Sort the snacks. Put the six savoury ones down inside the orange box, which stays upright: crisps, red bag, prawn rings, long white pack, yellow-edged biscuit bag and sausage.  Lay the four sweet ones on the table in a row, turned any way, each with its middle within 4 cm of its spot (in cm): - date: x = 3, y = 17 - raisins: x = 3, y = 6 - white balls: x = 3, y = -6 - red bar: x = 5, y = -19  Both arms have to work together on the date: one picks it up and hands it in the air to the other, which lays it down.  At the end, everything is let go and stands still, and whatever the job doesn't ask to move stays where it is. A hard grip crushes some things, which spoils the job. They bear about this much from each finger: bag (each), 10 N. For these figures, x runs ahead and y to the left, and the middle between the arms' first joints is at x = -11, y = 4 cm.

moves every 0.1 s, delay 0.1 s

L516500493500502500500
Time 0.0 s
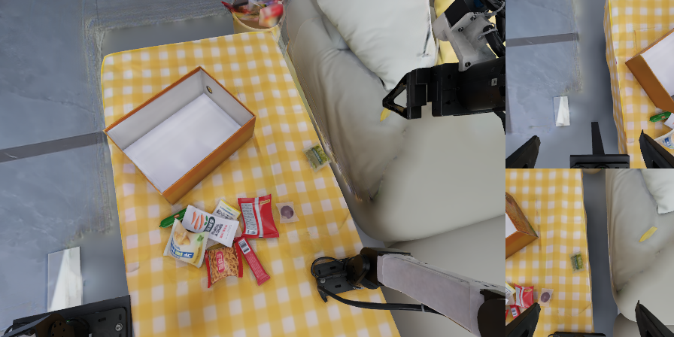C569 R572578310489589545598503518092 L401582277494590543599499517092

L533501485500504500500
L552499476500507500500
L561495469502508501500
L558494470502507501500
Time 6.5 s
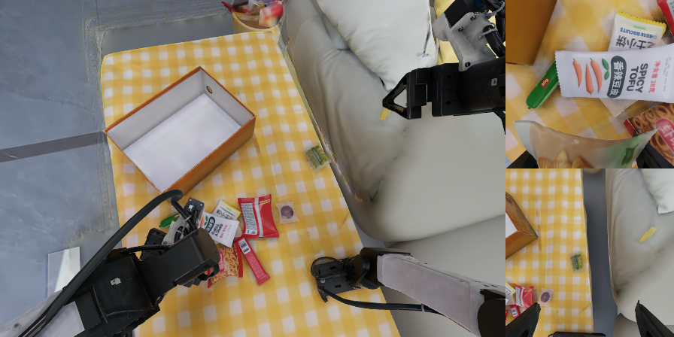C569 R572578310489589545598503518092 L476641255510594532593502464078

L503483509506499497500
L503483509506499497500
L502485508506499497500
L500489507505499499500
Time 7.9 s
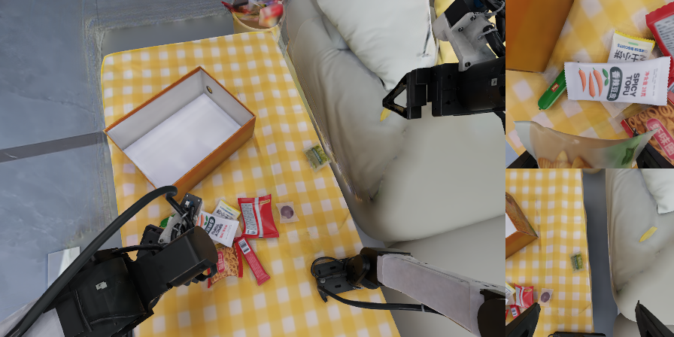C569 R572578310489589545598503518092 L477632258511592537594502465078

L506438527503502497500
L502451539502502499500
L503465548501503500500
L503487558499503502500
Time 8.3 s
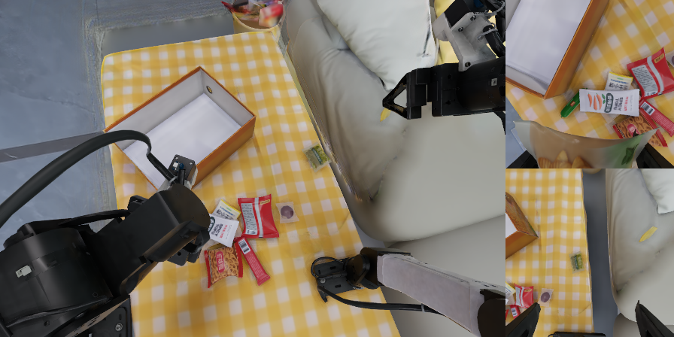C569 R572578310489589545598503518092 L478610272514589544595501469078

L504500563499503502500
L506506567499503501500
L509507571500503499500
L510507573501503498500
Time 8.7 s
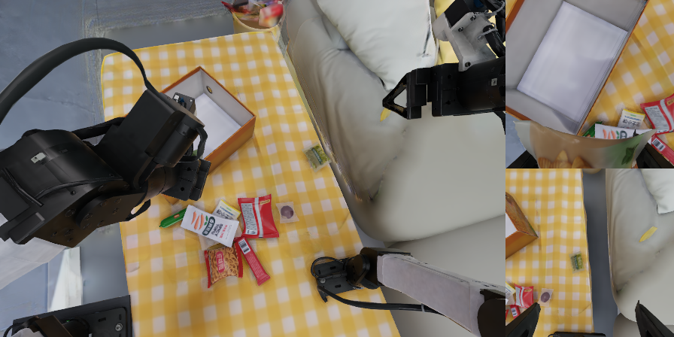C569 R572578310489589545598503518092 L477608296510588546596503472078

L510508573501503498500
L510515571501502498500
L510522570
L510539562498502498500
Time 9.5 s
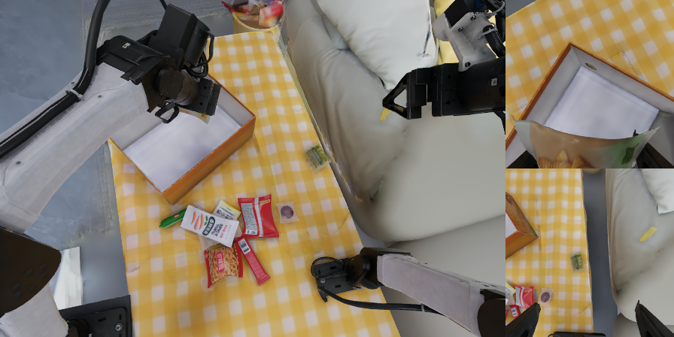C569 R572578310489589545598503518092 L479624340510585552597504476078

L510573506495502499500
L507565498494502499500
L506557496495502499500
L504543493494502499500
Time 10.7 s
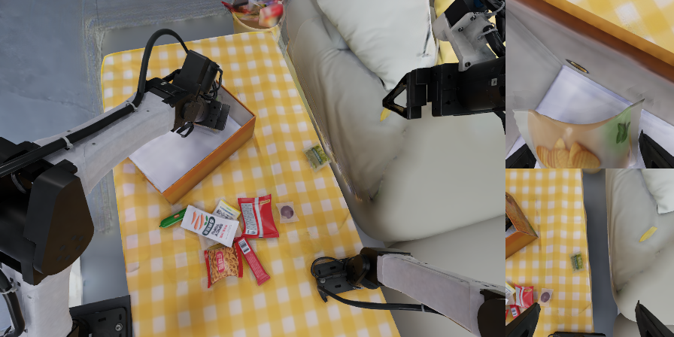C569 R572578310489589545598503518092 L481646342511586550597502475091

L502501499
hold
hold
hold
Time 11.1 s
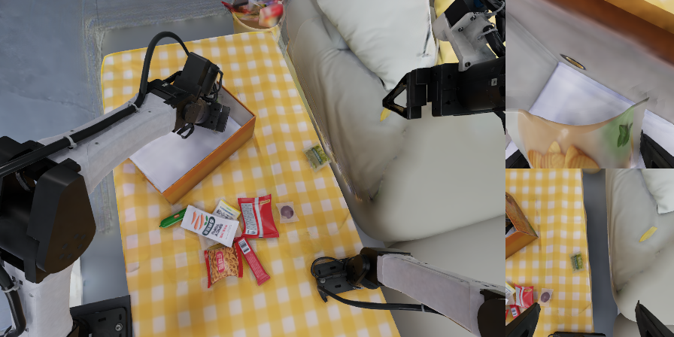C569 R572578310489589545598503518092 L481647342512586550597501474091

hold
L501484500501500499500
L502469500502499499500
L503447496503498498500
L505422497505497497500
L507409486506494495500
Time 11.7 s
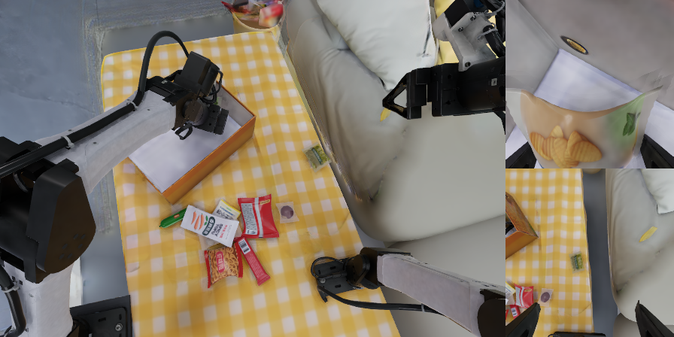C569 R572578310489589545598503518092 L479645338508590542597503475091

L511402476507492494500
L515414457505489494500
L517430444503487494500
L515452434500484495500
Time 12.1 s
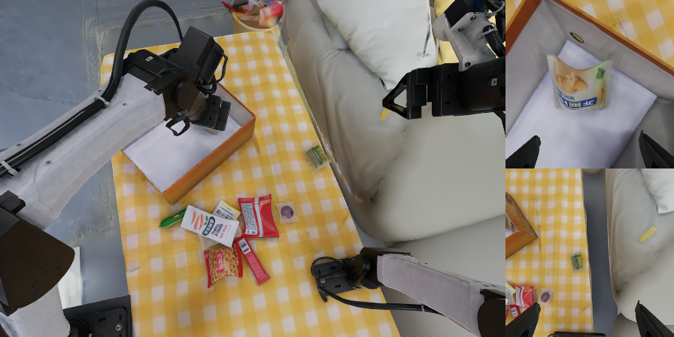C569 R572578310489589545598503518092 L484623325509591541598499481091

L511469427497483496500
L510479426495481497500
L509481427496481496500
L510481428497480496500
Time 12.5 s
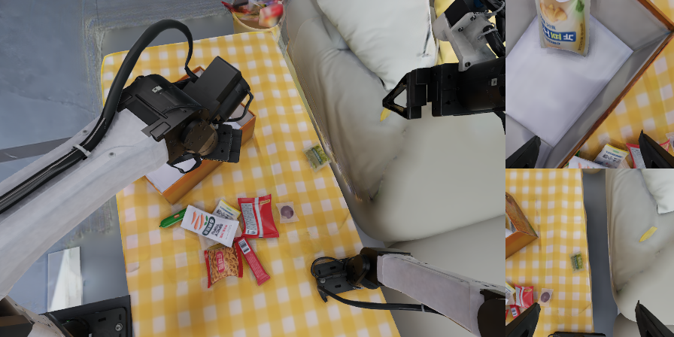C569 R572578310489589545598503518092 L489620299504595532600498493091

L510480427496480495500
L510481427496480495500
L510483426496480495500
L509488425495480496500
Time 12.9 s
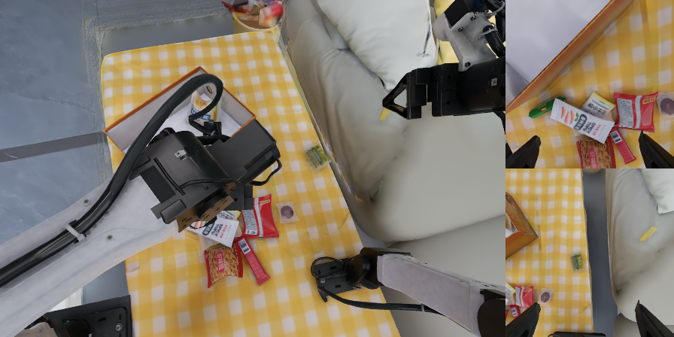C569 R572578310489589545598503518092 L493618273500597523600498507091

L508493424494480496500
L506504432494482497500
L504512438494485498500
L500521457496489498500
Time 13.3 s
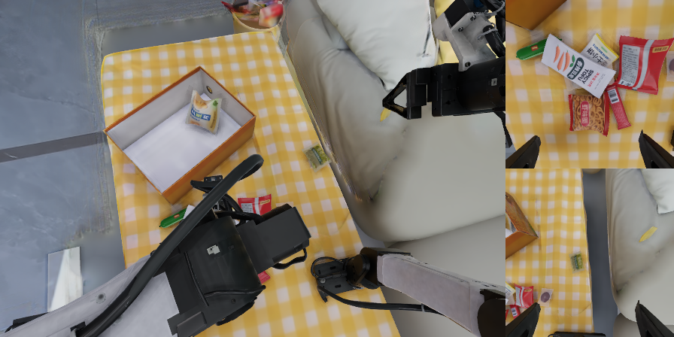C569 R572578310489589545598503518092 L497622250496599515598501520091

L499526473498492498500
L502523490501495496500
L503518498502497495500
L503507500502498496500
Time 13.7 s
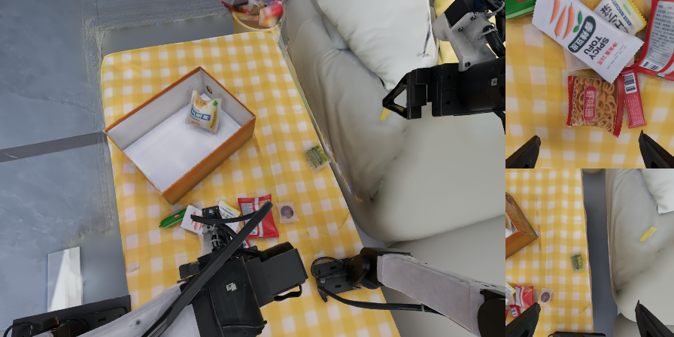C569 R572578310489589545598503518092 L497633244497599513597500526091

L500499499502499498500
L501494500502499498500
L501494500502499498500
L501494500502500498500
L501494500
L500494500
L500494500
L500495500
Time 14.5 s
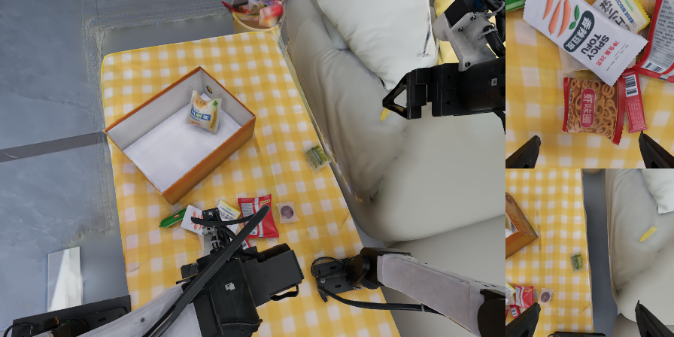C569 R572578310489589545598503518092 L497634244497599513597499526091

L500496501
L500498501
hold
hold
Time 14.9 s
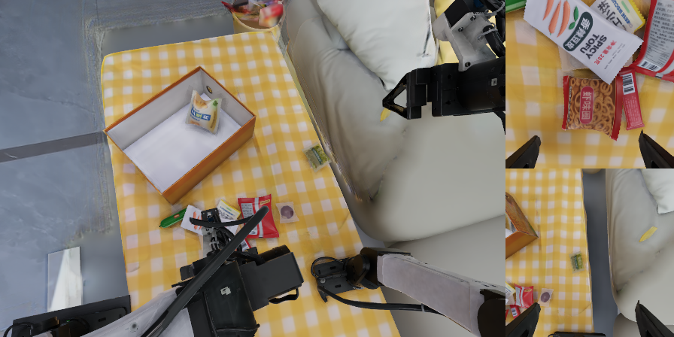C569 R572578310489589545598503518092 L497633244498599514597498526091

hold
L498513500
L496526499499500502500
L494535500498500503500
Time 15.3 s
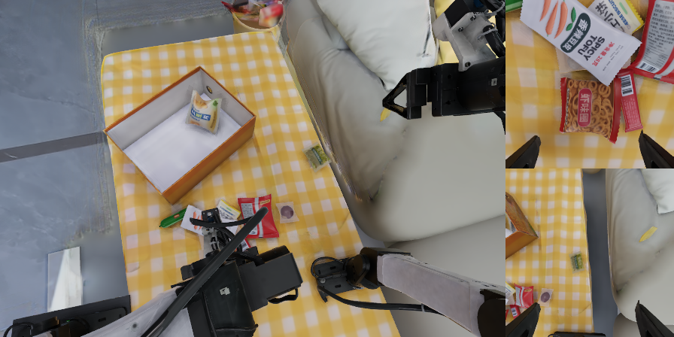C569 R572578310489589545598503518092 L497636244500599515596497526091

L496538502
L498536504499500503500
L497534504498500503500
L497524504498500503500
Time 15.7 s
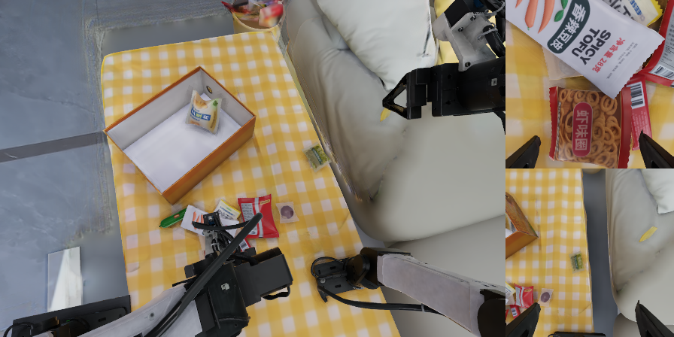C569 R572578310489589545598503518092 L498645244502599516596494526091

L495516502498500504500
L496511502498500504495
L496510502498500504495
L496510502498500504495
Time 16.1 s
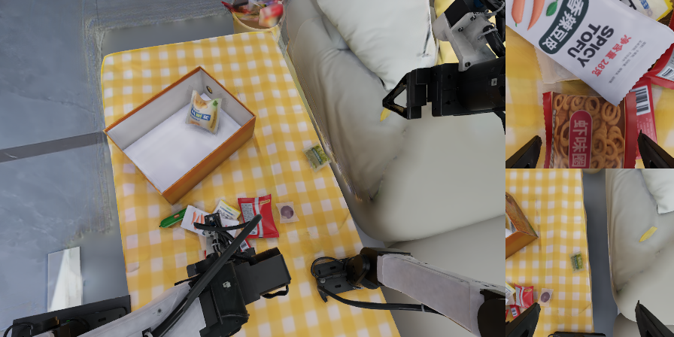C569 R572578310489589545598503518092 L498646244502599516596494526087

L496510502498500503495
L497508502499500502495
L498504502499501501495
L498504501499501501495
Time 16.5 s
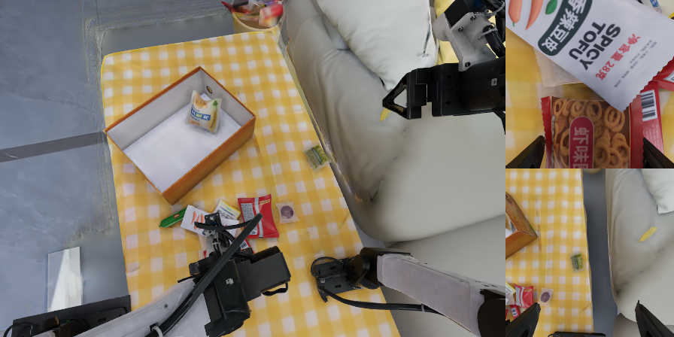C569 R572578310489589545598503518092 L498648245500599515597496526080

L498503500499500501495
L499502499499500501495
L499502499499500500495
L499501499499500500495
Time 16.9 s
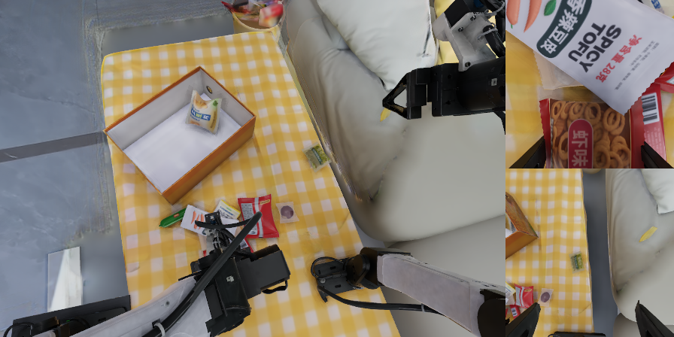C569 R572578310489589545598503518092 L497648245499599515597497525074

L499501499499500500495
L500501499500500500495
L499501499500500500509
L501493493
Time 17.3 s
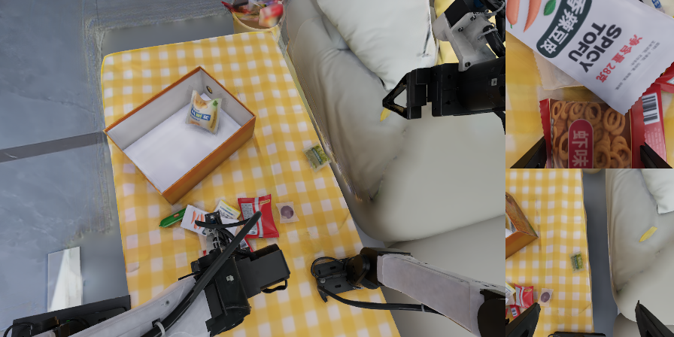C569 R572578310489589545598503518092 L497648245499599514597497525074

L502484487
L502473489
L505462492
L514463498502499494500
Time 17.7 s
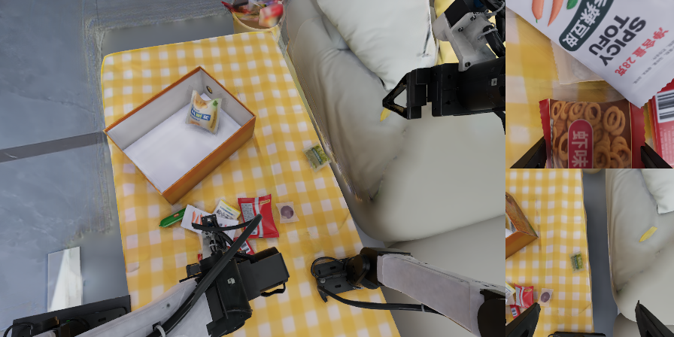C569 R572578310489589545598503518092 L494647243492599512596505526074

L518469500503499491500
L515476499503500492500
L512480497502500493500
L512480498502500493500
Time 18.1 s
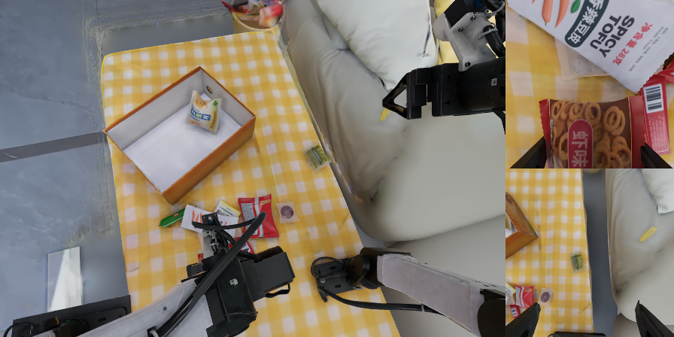C569 R572578310489589545598503518092 L495644243493599512596503526074

L512479498502500493500
L510482498502500494500
L506489499501500496500
L502497499
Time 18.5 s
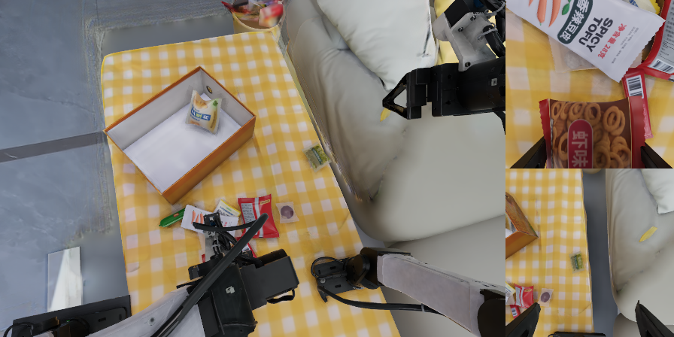C569 R572578310489589545598503518092 L498639243500599514596497526074

hold
hold
L503484501501501499500
L506467503501502498500
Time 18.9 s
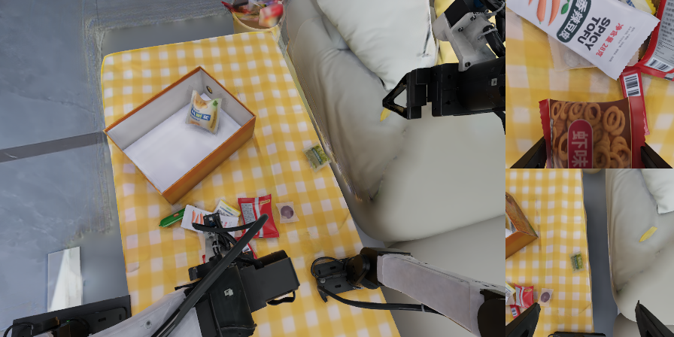C569 R572578310489589545598503518092 L498638242499599514596498526074

L504446510502507497500
L499434517502512497500
L488439530501520498500
L479450542500526500500
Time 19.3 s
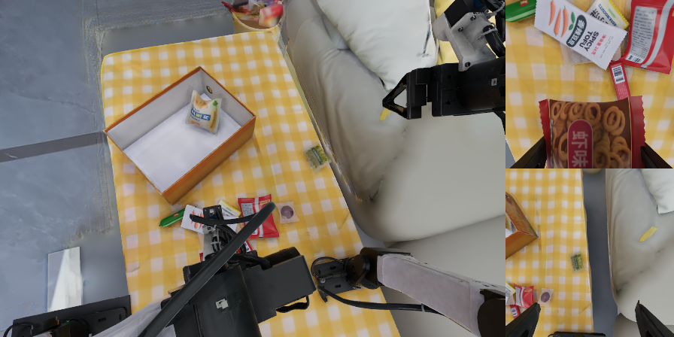C569 R572578310489589545598503518092 L497618245501599514598496519074

L469469552499533503500
L466481557499538503500
L464491561499541503500
L463496562499543503500
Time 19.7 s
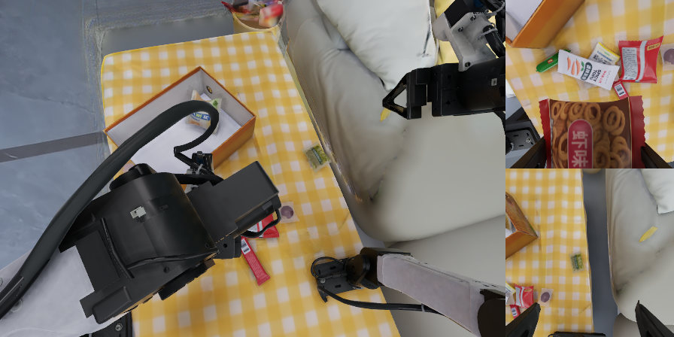C569 R572578310489589545598503518092 L486608264503599513600498493074

L463502564498545503500
L464508565497545504500
L463519564496544505500
L462526561495543505500
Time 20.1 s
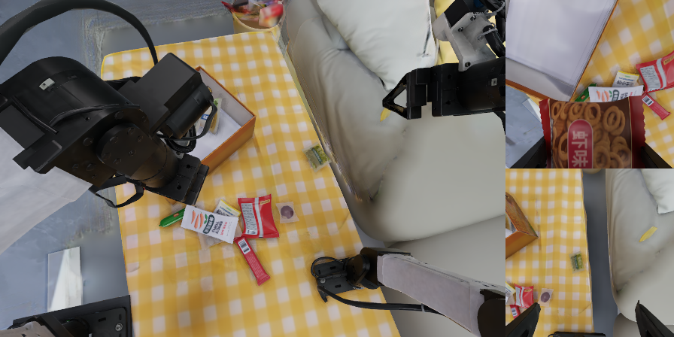C569 R572578310489589545598503518092 L472607286505599511591500460074

L465540550493537504500
L467551541491531503500
L475566527490523502500
L480577517490517502500
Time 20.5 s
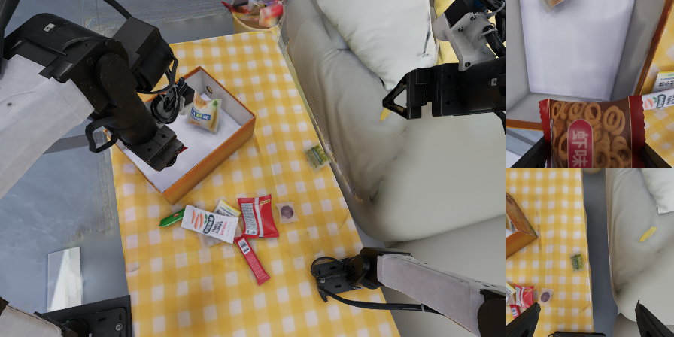C569 R572578310489589545598503518092 L461618301503600504577500436074

L485580502490510502500
L488578495490506502500
L491563495492503501500
L493551497494502500500
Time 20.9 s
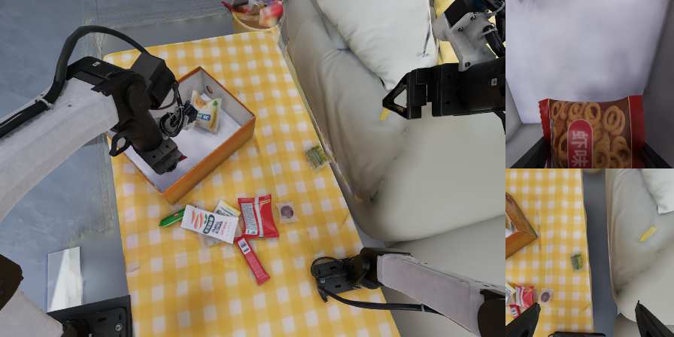C569 R572578310489589545598503518092 L458639303502600499572498430074

L494535497496501500500
L494524495495501500500
L494518495495501500500
L494517496496500500500
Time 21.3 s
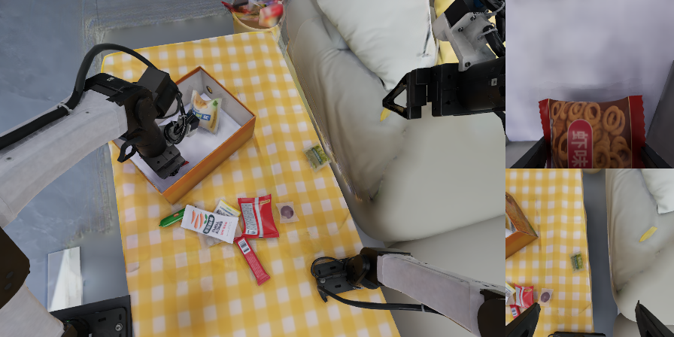C569 R572578310489589545598503518092 L458644303502600499571498430074

L494517496496500500518
L494517496495500500518
L495515496496500501509
L496511497497501500500
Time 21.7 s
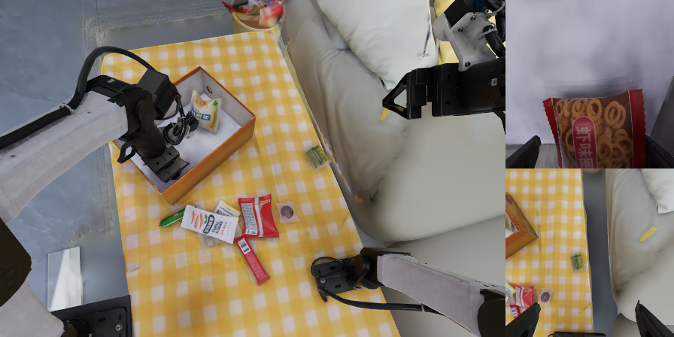C569 R572578310489589545598503518092 L457647303502600497572496430091

L499505498
hold
hold
hold
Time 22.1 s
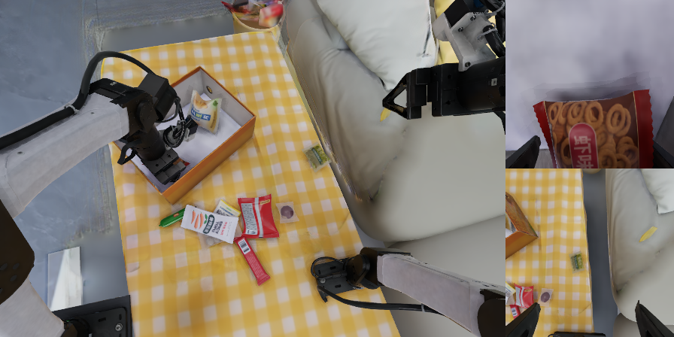C569 R572578310489589545598503518092 L457648302502600495571495430091

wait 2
L501485506502500500500
L502471511503500499500
L504447514504502499500
L505431514505504498500
L509429502505512498500
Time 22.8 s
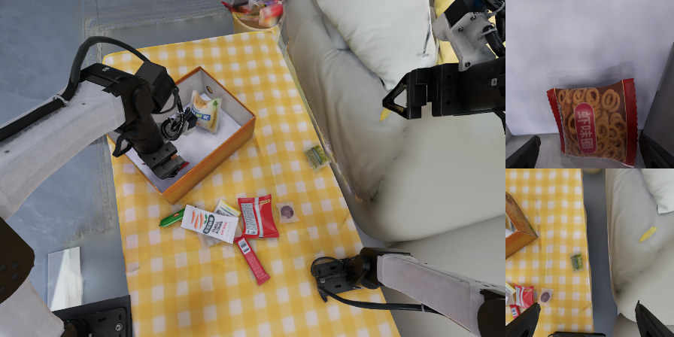C569 R572578310489589545598503518092 L457636304502600494570495429091

L513434489505520497500
L520446472506530496495
L528450461508538494495
L533459450509543493495
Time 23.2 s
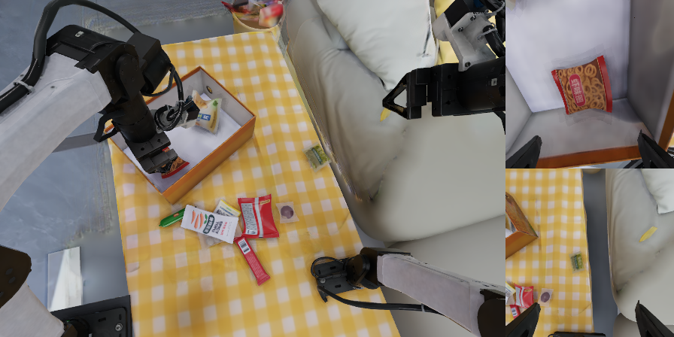C569 R572578310489589545598503518092 L461622298503600495552494414087

L531472444508545493495
L529487443507545494495
L530495445507545494495
L529507448506541494495
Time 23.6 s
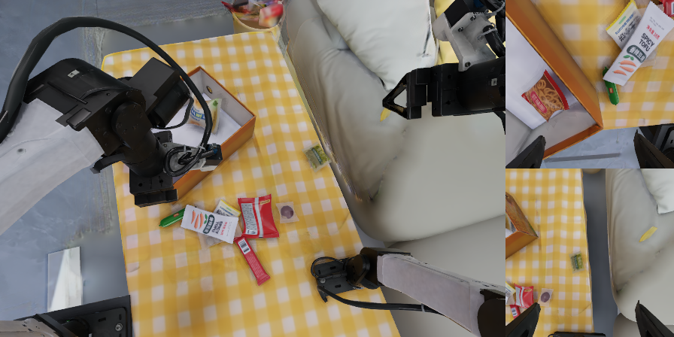C569 R572578310489589545598503518092 L470619280506600498508497400080

L527516452506537494495
L521527464505527495495
L517533475504518496500
L513529488504510497500
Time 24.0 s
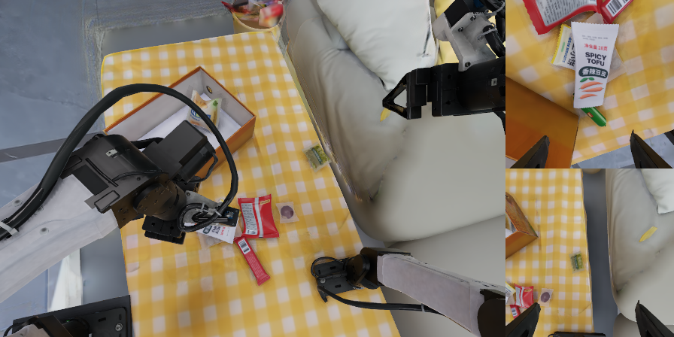C569 R572578310489589545598503518092 L478631269511599500477503403073

L511522495503505497500
L508510498503503497500
L505503496
L503499495
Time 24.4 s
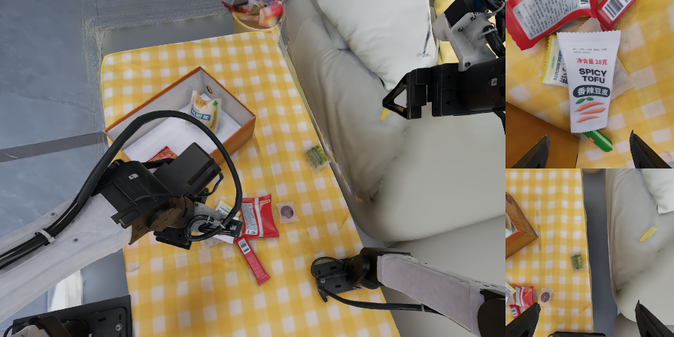C569 R572578310489589545598503518092 L480637269513599502474506404073

L504497496
L504497496
L504497496
L504497497
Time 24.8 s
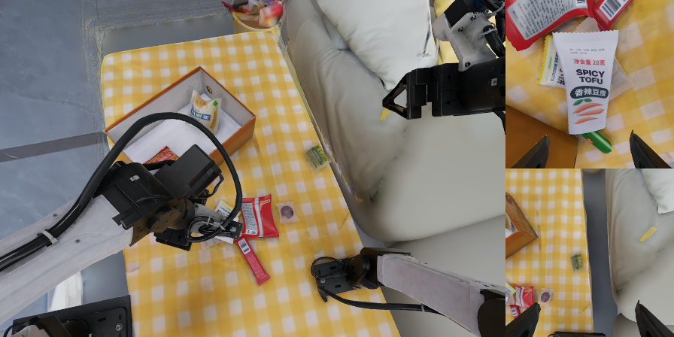C569 R572578310489589545598503518092 L480637268513599502473506404073

L502496499
L501496500
L501496500
L501496500
L501497500
L501497500
L501497500
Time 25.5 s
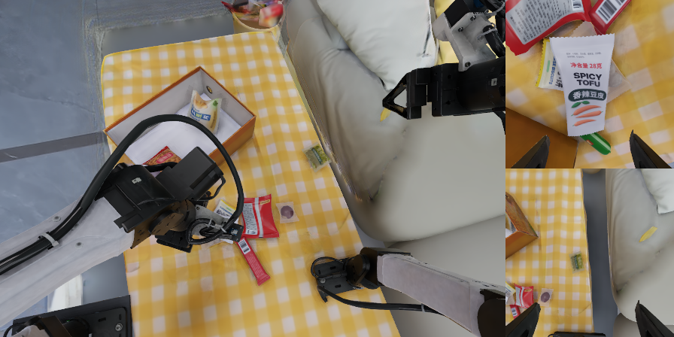C569 R572578310489589545598503518092 L481637268514599502472506404073

hold
hold
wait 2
L504510500500494501500
L508520500500489501500
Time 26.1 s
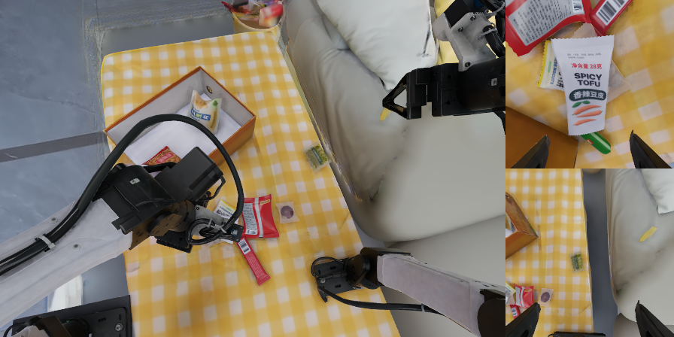C569 R572578310489589545598503518092 L482636268515599503472507404073

L507530500499490502500
L501539499497493504500
L498539501497496505500
L497535501498497505500
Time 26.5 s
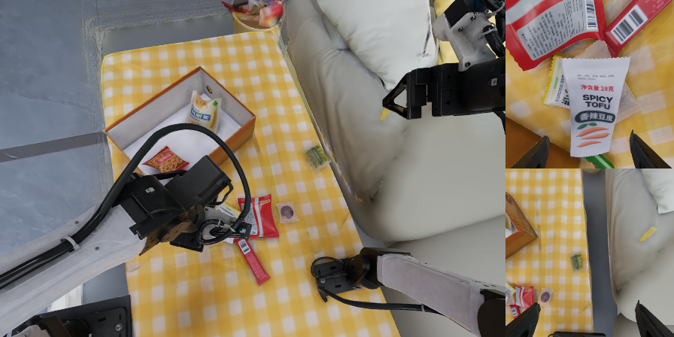C569 R572578310489589545598503518092 L486644268518598505478509403073

L497524500498497504500
L495518499498497505500
L494514499498498504495
L494513499499498504495
